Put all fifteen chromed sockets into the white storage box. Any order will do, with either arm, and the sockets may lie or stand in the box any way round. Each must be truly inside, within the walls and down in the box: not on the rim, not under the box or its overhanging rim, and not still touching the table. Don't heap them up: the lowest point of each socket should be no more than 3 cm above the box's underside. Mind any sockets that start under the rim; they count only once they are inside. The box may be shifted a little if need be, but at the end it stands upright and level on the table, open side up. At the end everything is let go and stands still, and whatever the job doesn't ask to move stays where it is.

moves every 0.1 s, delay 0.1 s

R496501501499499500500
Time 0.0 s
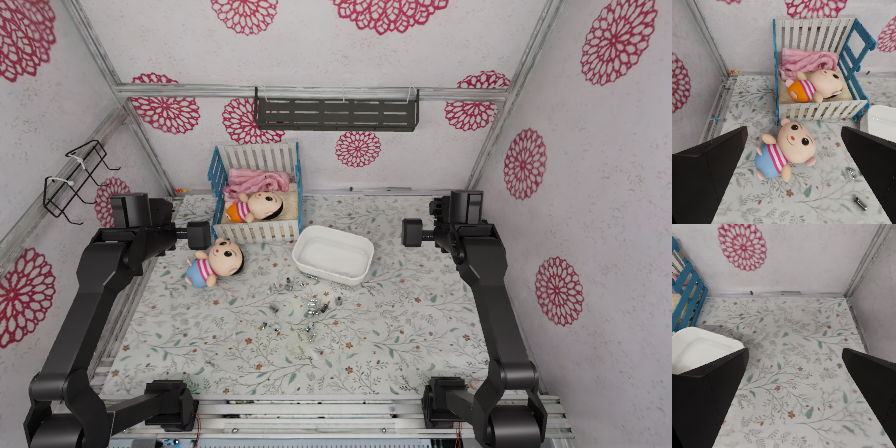C550 R560650370499564577600502500086 L408648368501563578600499500087

R486506505497496500500
R472510509494492501500
R456517512491488501500
R442521512489485500500
R429527509486483499500
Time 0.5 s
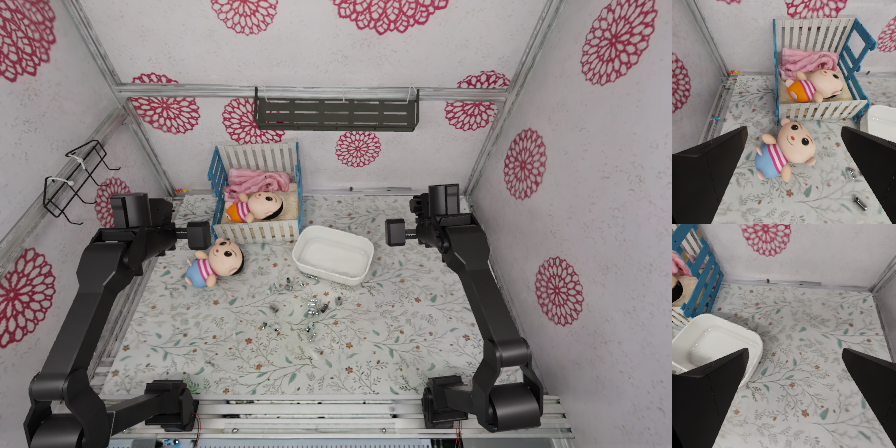C550 R547655374489571569599503513086 L408648368501563578600499500087

R420532502485481497500
R412538493484479495500
R408542482484478494500
R406545471484478492500
R410546460485478491500
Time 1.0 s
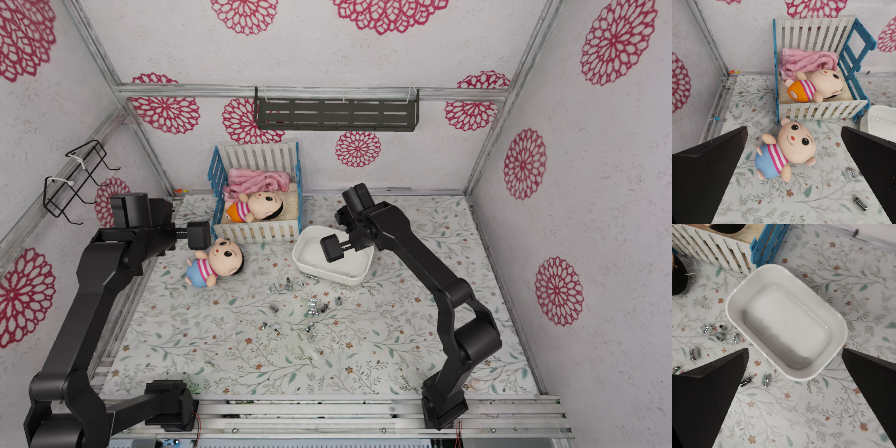C550 R500676369475590536587504549086 L408648368501563578600499500087

R417546451487479490500
R427546445489480489500
R438543443491482489500
R450538445492484490500
R463532452494487491500
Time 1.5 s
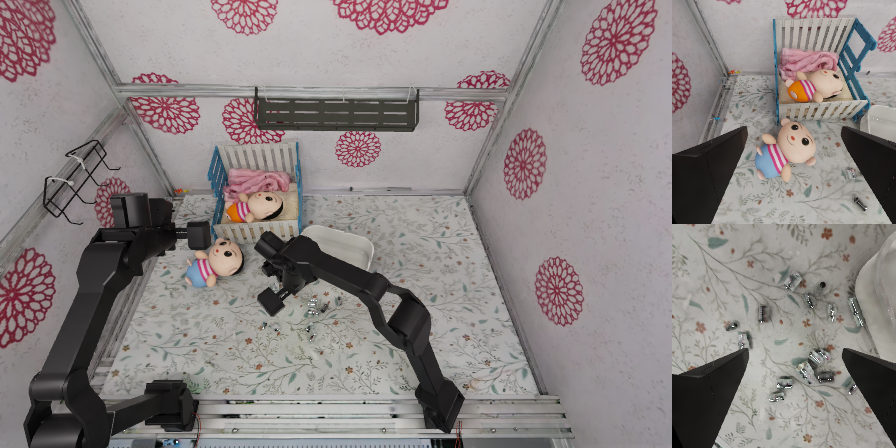C550 R465699342485598511566502575086 L408648368501563578600499500087

R475524463497490493500
R486513477498495496500
R494504491
hold
hold
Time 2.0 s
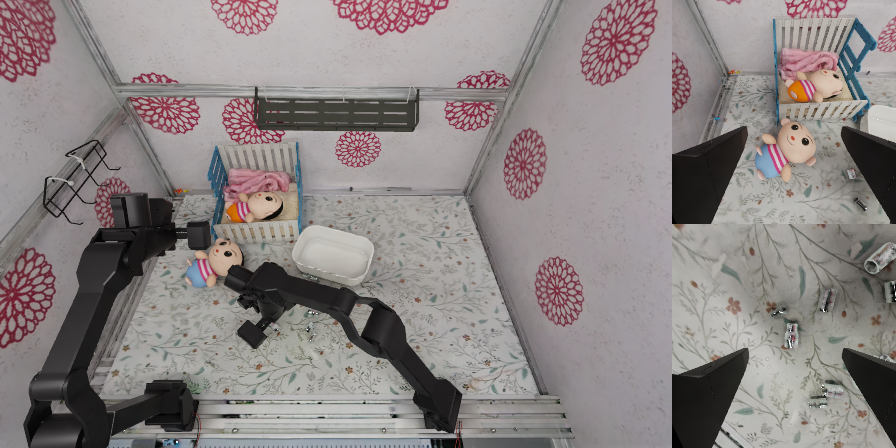C550 R459706332491599506560500580086 L408648368501563578600499500087

hold
hold
R499502500501500501460
R499505501501500501460
R499508501500500500460
R498508501500500500480
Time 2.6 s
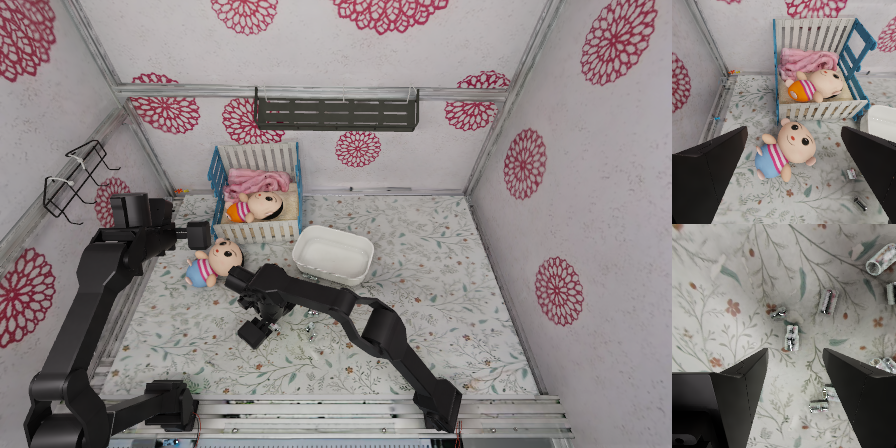C550 R458707332490599507560500580028 L408648368501563578600499500087

R498508501
R498507501
R499507500500501500500
R499508500
R499509500
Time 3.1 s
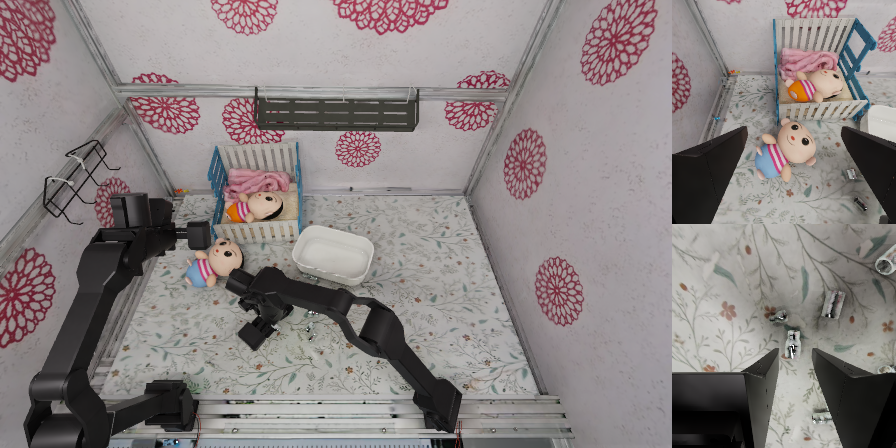C550 R457711333490599507560500580030 L408648368501563578600499500087

R499509500
R499508500
R499507501
R499506500
R500506501
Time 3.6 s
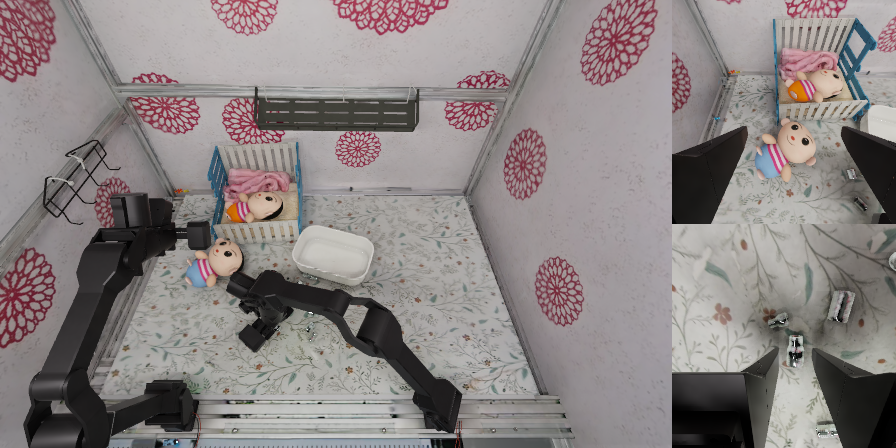C550 R457715333490599507560500580030 L408648368501563578600499500087

R500505501
R500506501
R500505500
R500503500500500500470
R500502500500500500470
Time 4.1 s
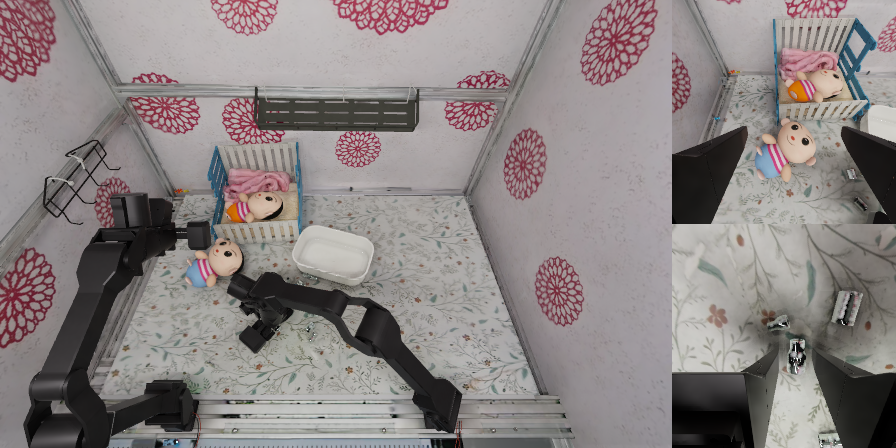C550 R457717333490599507560500580023 L408648368501563578600499500087

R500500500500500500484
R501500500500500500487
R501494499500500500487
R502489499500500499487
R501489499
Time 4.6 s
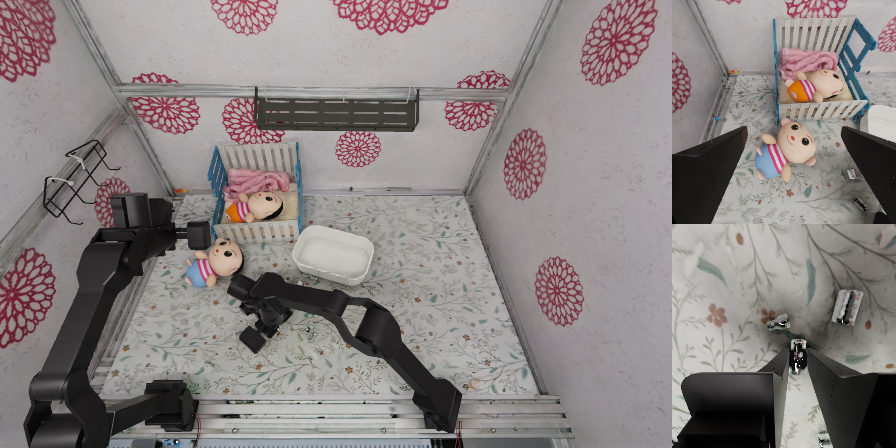C550 R457716333491599507560500580013 L408648368501563578600499500087

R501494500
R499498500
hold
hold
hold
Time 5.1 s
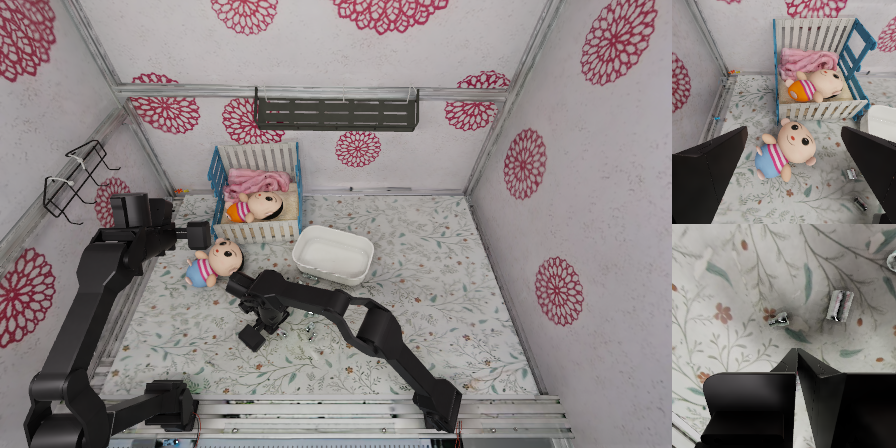C550 R457714333491599507560500580000 L408648368501563578600499500087

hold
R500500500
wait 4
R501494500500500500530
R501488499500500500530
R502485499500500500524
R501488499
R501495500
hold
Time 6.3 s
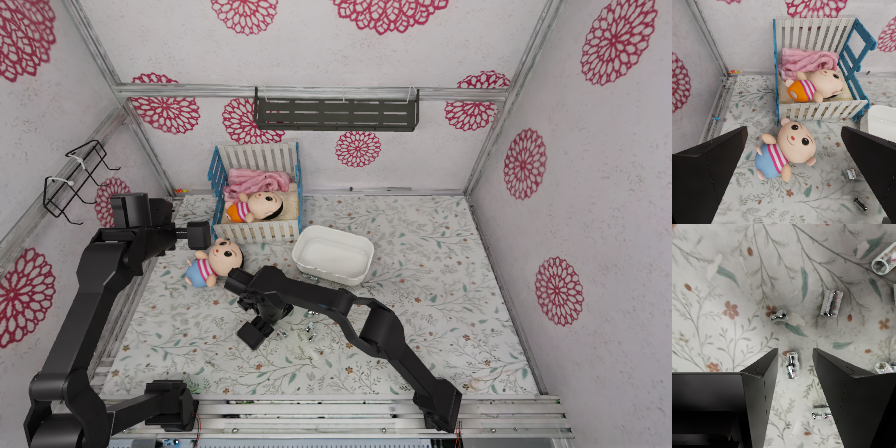C550 R458709332491599507560500580031 L408648368501563578600499500087

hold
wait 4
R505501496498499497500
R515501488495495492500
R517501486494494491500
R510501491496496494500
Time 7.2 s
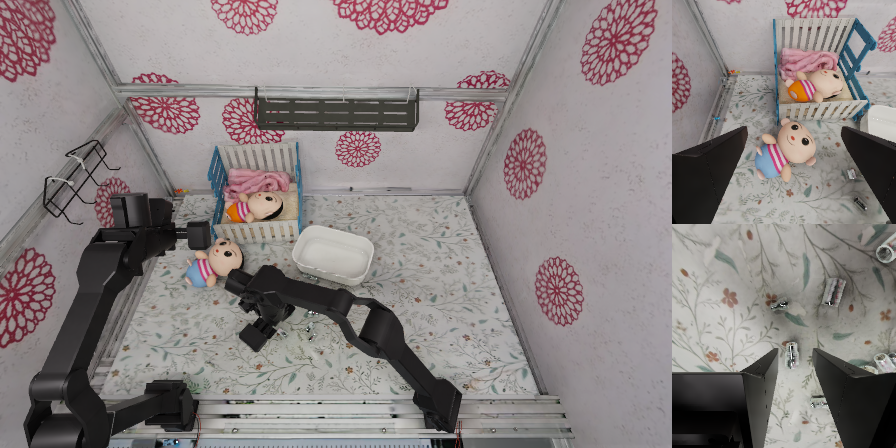C550 R462709329499600501556499583031 L408648368501563578600499500087

R502500498
hold
hold
hold
R500505500
R500510501
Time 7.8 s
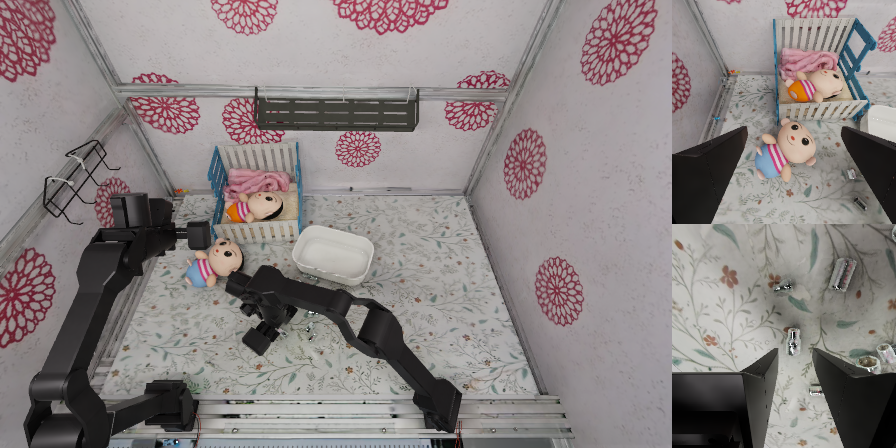C550 R463709328500600501555499583031 L408648368501563578600499500087

R500512500
R500511500
R500509500
R500508500
R501507500
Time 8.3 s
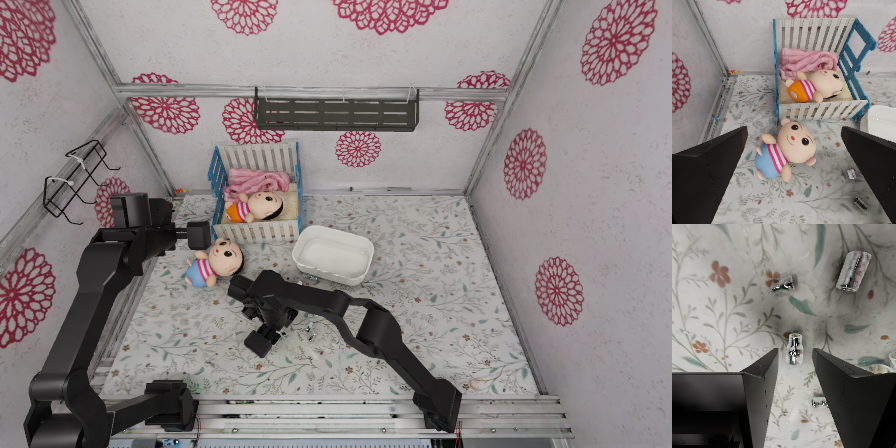C550 R462713328500600500555499583031 L408648368501563578600499500087

R500506500
R500506500
R500505500
R500505500
R500504500
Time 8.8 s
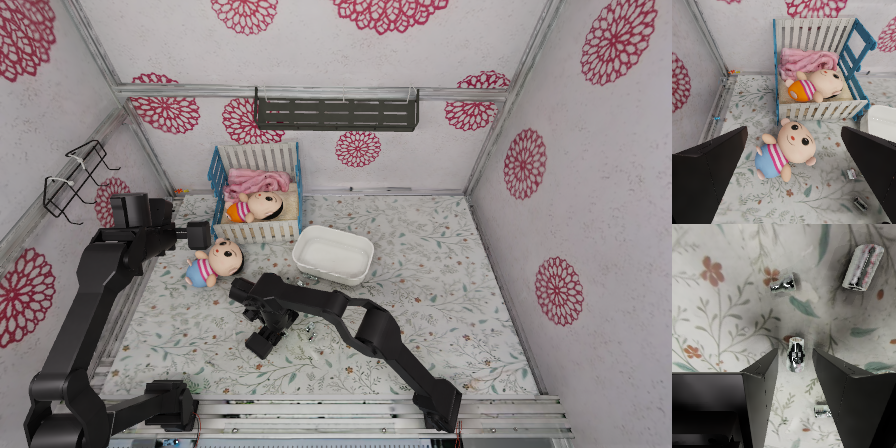C550 R463716328500600500555499583031 L408648368501563578600499500087

R500503501500501500469
R500502500500500500469
R500501500500500500484
R500500500500500500487
R500494500500500500487
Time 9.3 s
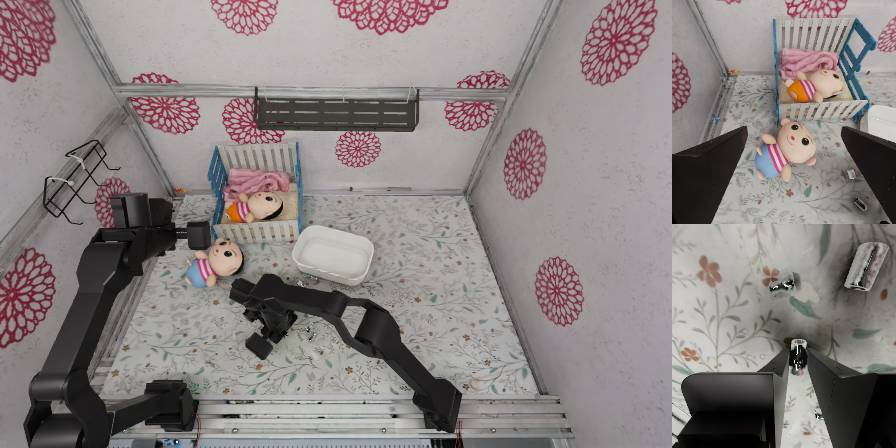C550 R462717328500600501556499583013 L408648368501563578600499500087

R501489500500500500487
R500490500
R499495500
hold
hold
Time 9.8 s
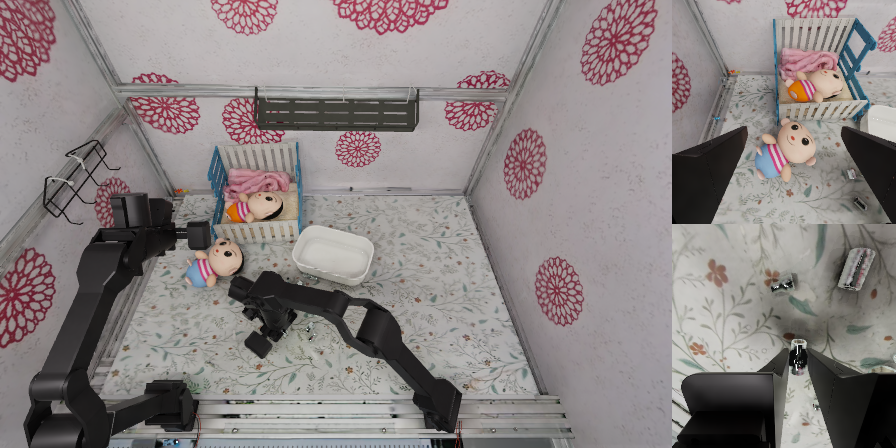C550 R463714328500600500556499583013 L408648368501563578600499500087

hold
R504496508500503500490
R517488528500512500490
R535478553500523500490
R553470570500532501490
R568465573500537501490
R576464566500538500490
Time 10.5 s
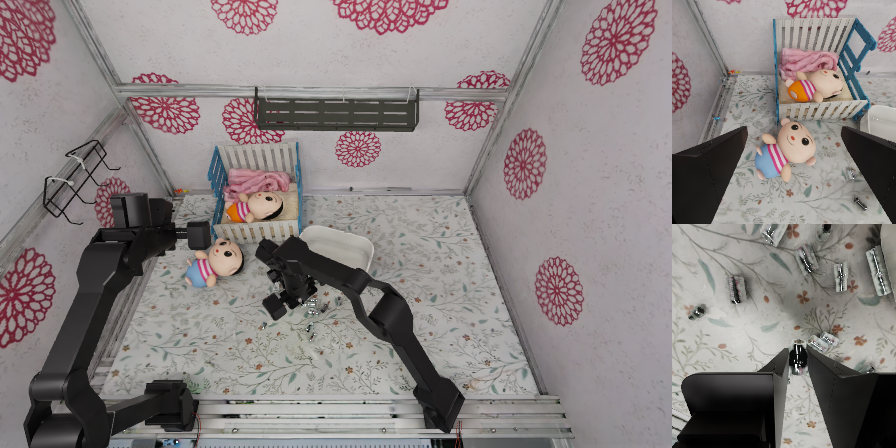C550 R482703354500600500584500554013 L408648368501563578600499500087

R577468554500535500490
R565474538500528500490
R542483522500518500490
R517493508500507500490
R502499500
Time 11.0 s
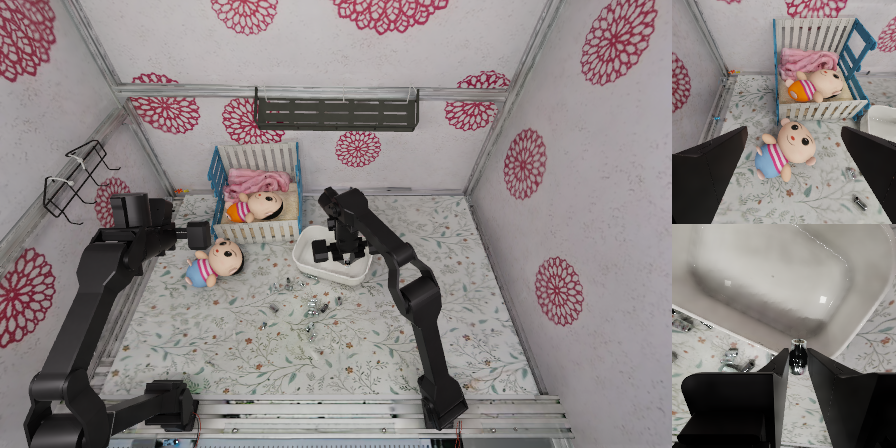C550 R509692371500600500599500515013 L408648368501563578600499500087

hold
hold
hold
hold
R501506502500502500490
R501523506500505500490
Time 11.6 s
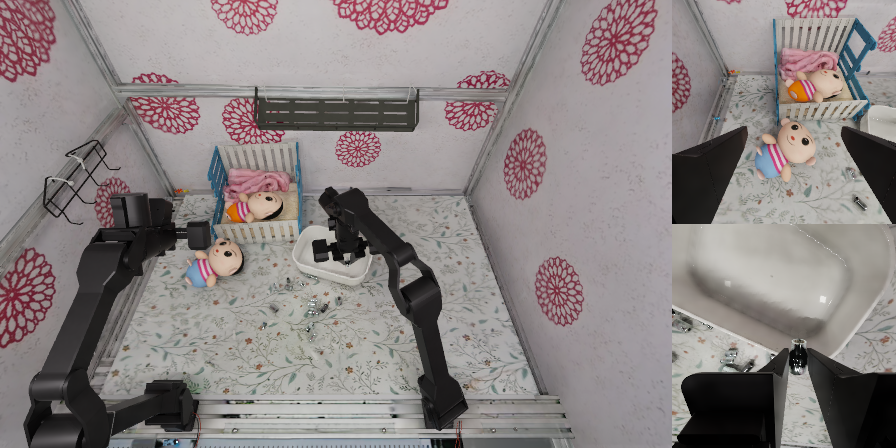C550 R508693370500600500599500515013 L408648368501563578600499500087

R503543509500509501490
R505555509500511501490
R506552505500510500490
R505535502500507500490
R502514501
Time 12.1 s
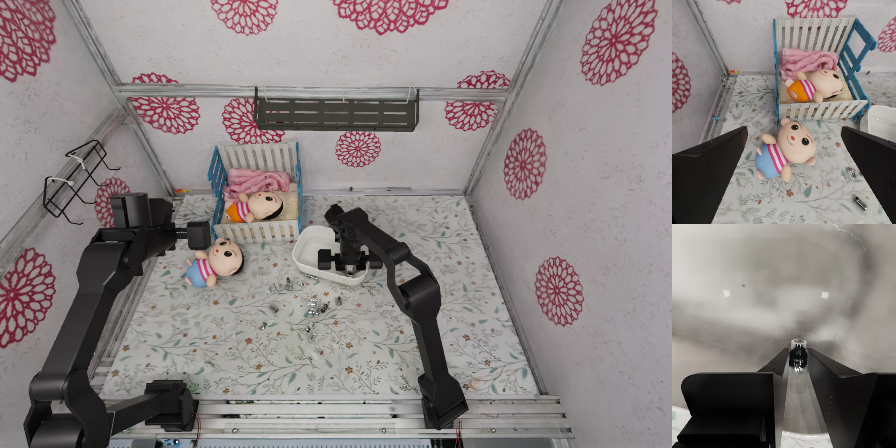C550 R510713373500600500600500501013 L408648368501563578600499500087

R500503500
R501500501
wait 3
R500499500500500500514
R500498500500500500511
R500499499500500500510
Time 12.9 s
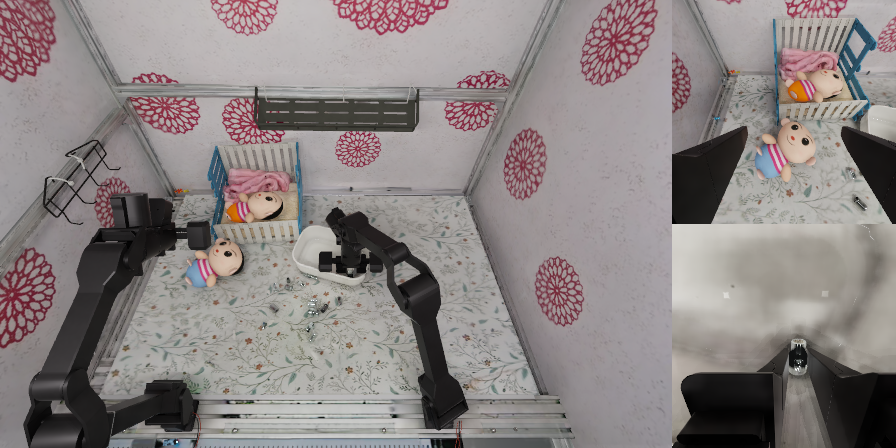C550 R511715373500600500600500499020 L408648368501563578600499500087

hold
hold
hold
hold
R498493500500498500500
R492473500501495501500
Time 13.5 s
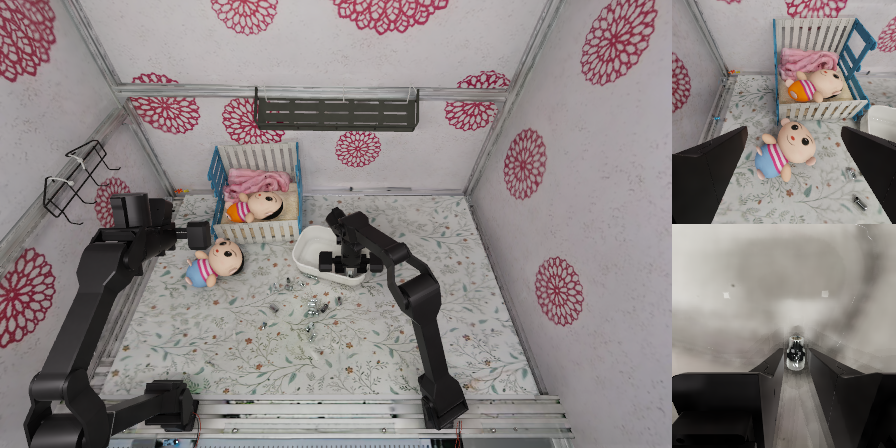C550 R511714373500600501600500499021 L408648368501563578600499500087

R485452497503492501500
R484440492504491502500
R487443489504491502500
R492461491502494501500
R497483495
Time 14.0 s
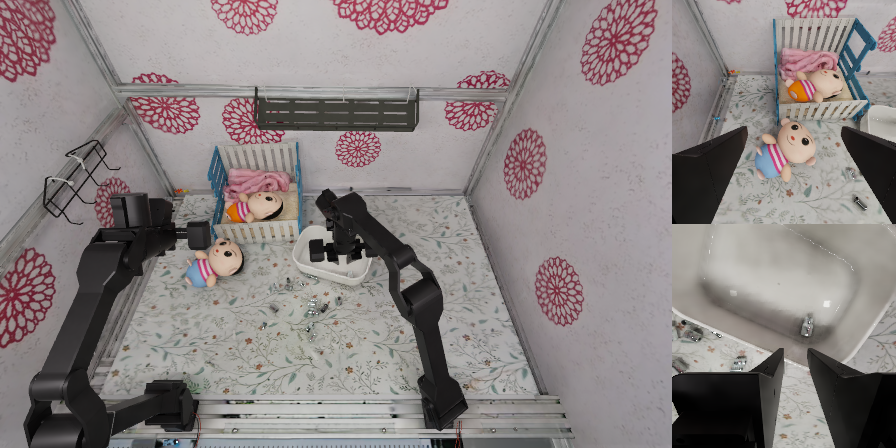C550 R505692371497600505599502512021 L408648368501563578600499500087

R499496499
hold
hold
hold
R489504498501496500500
R459515491504486501500
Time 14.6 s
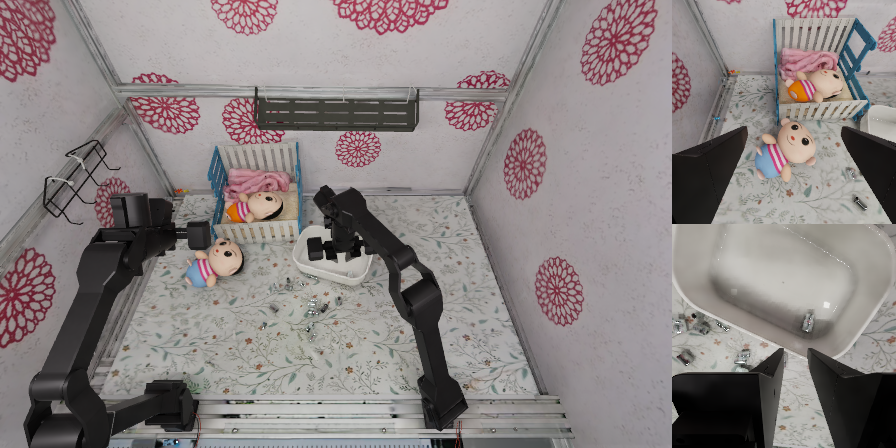C550 R503689370497600505599502514021 L408648368501563578600499500086

R425528477507474502500
R403537461509467502500
R401538448510466502500
R417534444508470503500
R448523459505480502500
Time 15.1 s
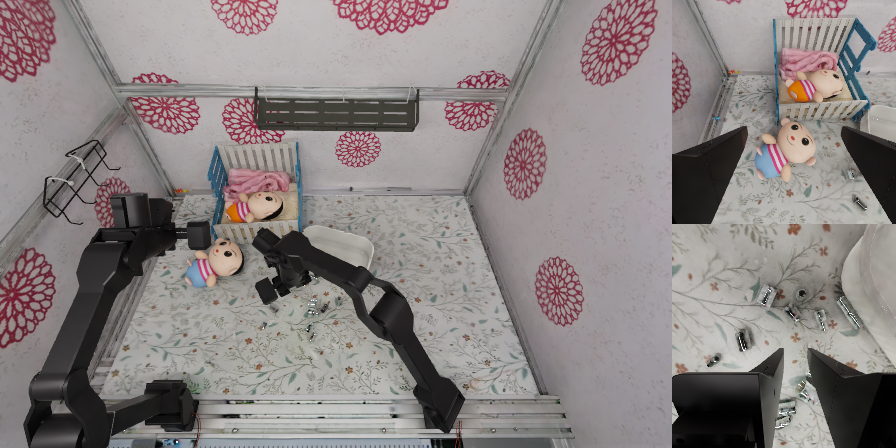C550 R461706349487598515579501562021 L408648368501563578600499500086

R480509482502492501500
R496501498
hold
hold
hold
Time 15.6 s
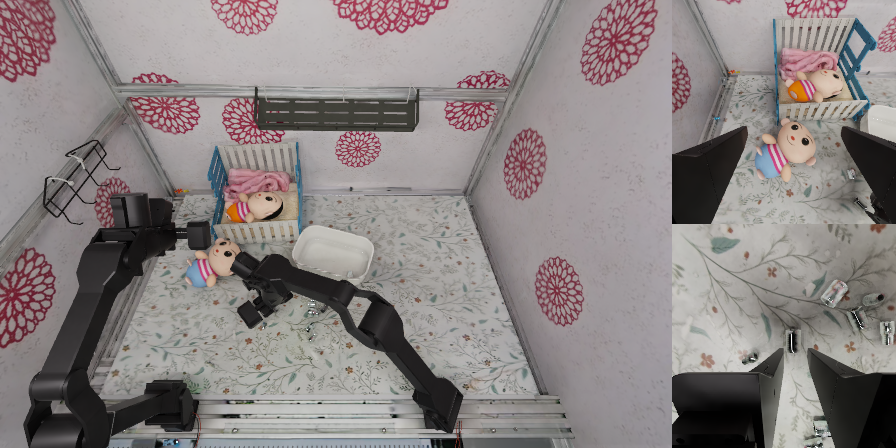C550 R456709345485598516574500567021 L408648368501563578600499500086

hold
R499504501500500500509
R499509502500499500509
R499510503
R498508501
R498508501
R499508501
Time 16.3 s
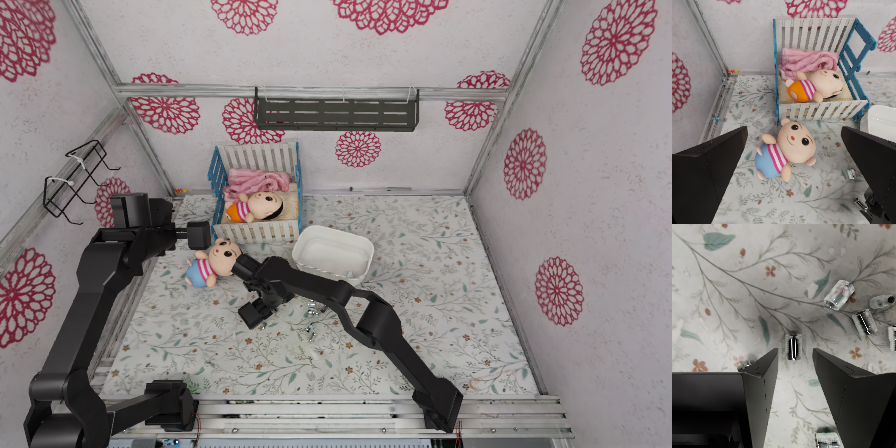C550 R455712346485598516574500567031 L408648368501563578600499500086

R499508501
R500506501
R499504500
R499505501
R499505501
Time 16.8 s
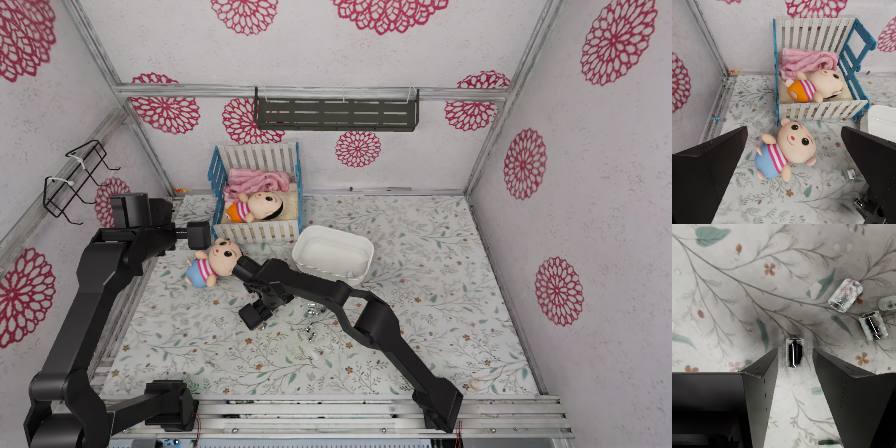C550 R455715347485598516574500567031 L408648368501563578600499500086

R499505500
R499503500500499500469
R500502500500499500468
R501501500500500500484
R501501499500500499487
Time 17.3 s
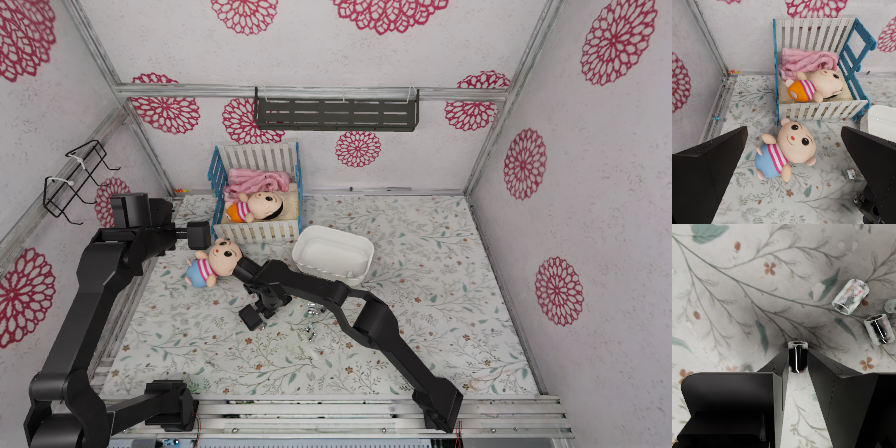C550 R454716347485597516573500568013 L408648368501563578600499500086

R501495498500500499487
R502489497500500500487
R502490498
R501495500
hold
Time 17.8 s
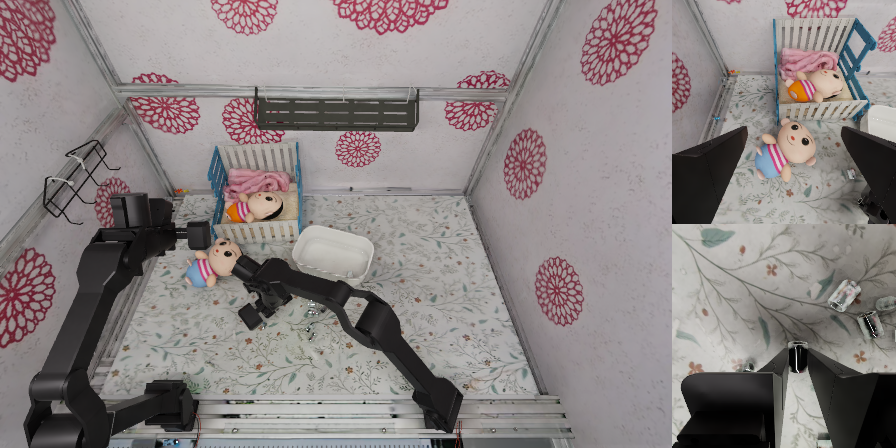C550 R455713346485598516573500568013 L408648368501563578600499500086

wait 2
R508493509499504500490
R531478531497514500490
R560459554495526500490
R584446562493534500490
R593443553492536500490
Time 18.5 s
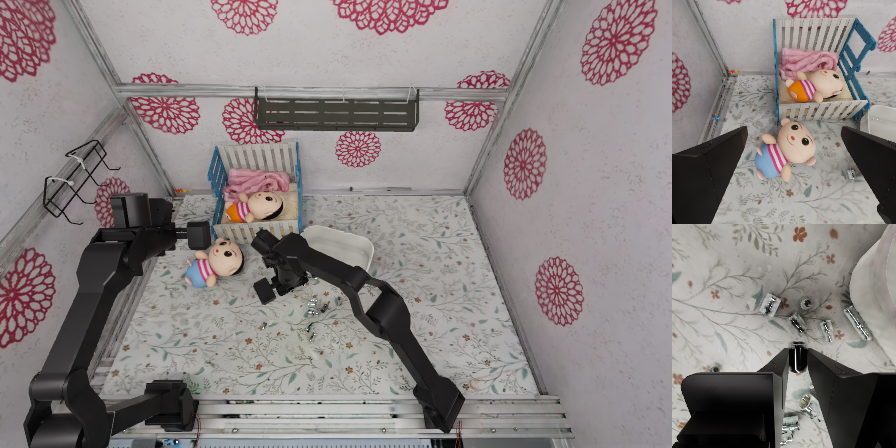C550 R475700364490599514591503542013 L408648368501563578600499500086

R585451536494532500490
R556468518496521501490
R523487506498508500490
R503498500
hold
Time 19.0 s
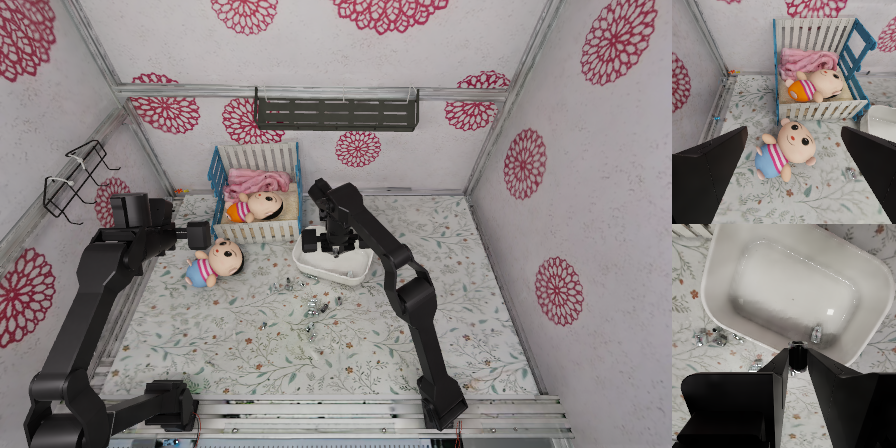C550 R499685374494599510599505511013 L408648368501563578600499500086

hold
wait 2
R501518504498503499490
R504558509494508497490
R509589509491512495490
R509579503492510496490
